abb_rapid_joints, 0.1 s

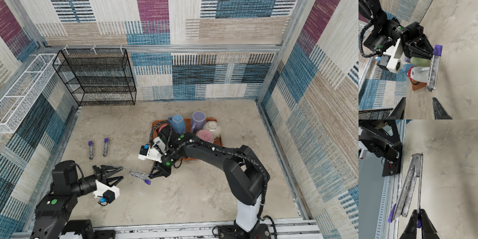R joints 43 104 75 -40 -46 -25, 205 56 130, -32 70 -64, 88 -2 -47, 6. L joints 0 33 25 -27 54 97, 193 168 188, 48 -81 -34, -50 7 -87, 39. Camera -123 -58 883, 64 -1 -77, -3 -100 -2
T_ROB_R: MoveAbsJ [43.2,103.9,75.0,-39.8,-46.1,-24.8], vmax, fine, tool0;
T_ROB_R: g_MoveTo 5.5;
T_ROB_L: MoveAbsJ [0.0,32.8,24.9,-27.0,53.6,97.0], vmax, fine, tool0;
T_ROB_L: g_MoveTo 39.1;

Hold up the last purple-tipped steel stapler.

T_ROB_R: MoveAbsJ [40.9,107.7,77.4,-49.1,-52.9,-30.4], vmax, fine, tool0;
T_ROB_R: g_MoveTo 0.0;
T_ROB_L: MoveAbsJ [-2.2,35.5,26.1,-27.7,52.2,97.9], vmax, fine, tool0;
T_ROB_L: g_MoveTo 39.8;
